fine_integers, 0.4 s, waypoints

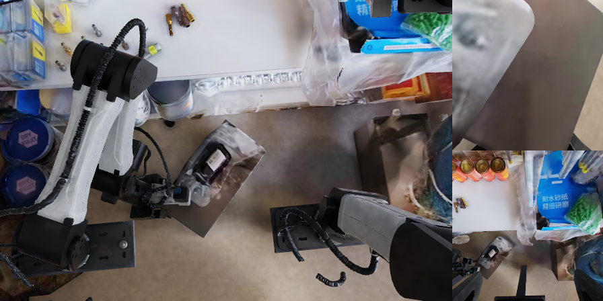R 272 -274 617, 46 0 -89, -2 -100 -1, 94. L 79 88 65, -26 -52 -81, -96 17 21, 48. Camera 7 -12 1021, 20 -6 -98, -9 -100 4
27166,-27396,61704,-30460,343,-7477,9400,7868,8765,6475,16980,-18991,2934,4847

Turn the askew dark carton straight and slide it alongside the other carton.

27162,-27395,61709,-30459,343,-7479,9400,9079,3768,7611,17514,-17635,3933,4744
